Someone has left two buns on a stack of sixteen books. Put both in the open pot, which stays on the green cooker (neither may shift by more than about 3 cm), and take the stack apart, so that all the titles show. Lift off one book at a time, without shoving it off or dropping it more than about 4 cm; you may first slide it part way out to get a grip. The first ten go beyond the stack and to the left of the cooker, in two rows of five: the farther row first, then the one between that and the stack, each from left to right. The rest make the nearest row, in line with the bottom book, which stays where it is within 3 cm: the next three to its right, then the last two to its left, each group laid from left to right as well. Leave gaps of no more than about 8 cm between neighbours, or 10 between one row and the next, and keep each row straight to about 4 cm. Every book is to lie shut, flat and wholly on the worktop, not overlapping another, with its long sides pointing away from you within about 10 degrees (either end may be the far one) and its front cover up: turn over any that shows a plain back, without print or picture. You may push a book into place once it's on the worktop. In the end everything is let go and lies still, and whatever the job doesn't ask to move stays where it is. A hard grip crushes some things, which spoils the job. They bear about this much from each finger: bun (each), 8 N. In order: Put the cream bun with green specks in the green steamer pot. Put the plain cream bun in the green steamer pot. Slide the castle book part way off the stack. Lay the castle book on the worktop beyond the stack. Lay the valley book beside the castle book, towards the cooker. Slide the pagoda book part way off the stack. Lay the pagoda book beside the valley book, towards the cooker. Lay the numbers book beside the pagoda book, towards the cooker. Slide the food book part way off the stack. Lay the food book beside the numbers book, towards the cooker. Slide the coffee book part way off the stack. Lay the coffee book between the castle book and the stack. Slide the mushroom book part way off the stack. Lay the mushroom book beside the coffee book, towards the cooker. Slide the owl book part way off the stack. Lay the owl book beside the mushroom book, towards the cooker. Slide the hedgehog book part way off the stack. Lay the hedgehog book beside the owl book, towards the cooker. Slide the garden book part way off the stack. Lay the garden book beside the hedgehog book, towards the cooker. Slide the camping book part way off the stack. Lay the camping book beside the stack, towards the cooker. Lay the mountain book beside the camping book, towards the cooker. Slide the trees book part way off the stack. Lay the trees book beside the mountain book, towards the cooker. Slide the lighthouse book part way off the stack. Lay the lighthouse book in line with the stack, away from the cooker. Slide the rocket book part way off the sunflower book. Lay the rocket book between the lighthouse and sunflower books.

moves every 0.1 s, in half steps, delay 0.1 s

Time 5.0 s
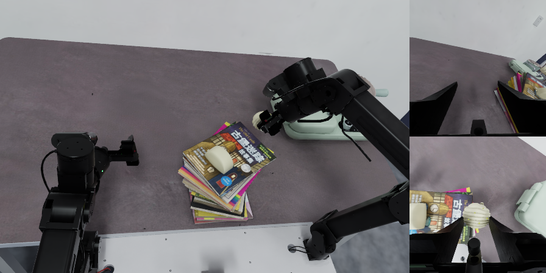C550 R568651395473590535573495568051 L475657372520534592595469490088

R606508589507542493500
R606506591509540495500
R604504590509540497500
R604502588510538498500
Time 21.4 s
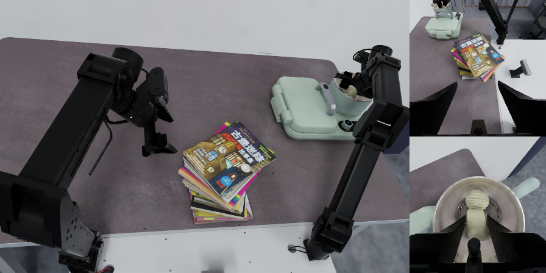C550 R667679473518586548594499467046 L509646367568572509514499401088

R503454496509502497500
R502412498517500492500
R502384502524500489500
R466412459507482497500
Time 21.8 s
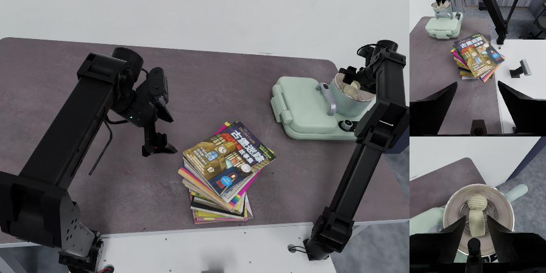C550 R667669473520582554594499467046 L509646367568572509514499401088

R428448414486462502500
R401472390477450507500
R396478385477448507500
R398478386483446506540
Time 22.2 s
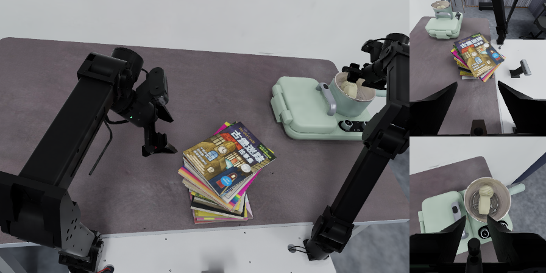C550 R656658460510584553599498484046 L509646367568572509514499401088

R400478386487446506540
R400478384491446505527
R398478384493446505508
R398476384497446506500
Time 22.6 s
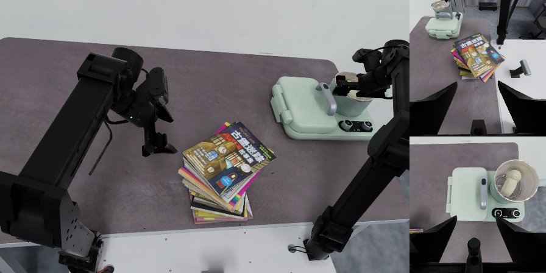C550 R635653435489589544598502520086 L509646367568572509514499401088

R400478382499446508500
R401480380503446509500
R401482378505446509500
R401482378509446509500
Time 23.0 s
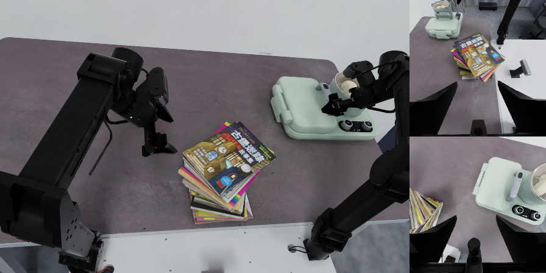C550 R617649412473588538586504551087 L509646367568572509514499401088

R401482378511446510500
R403484376512444512500
R406484373514444516500
R408486371515442518500
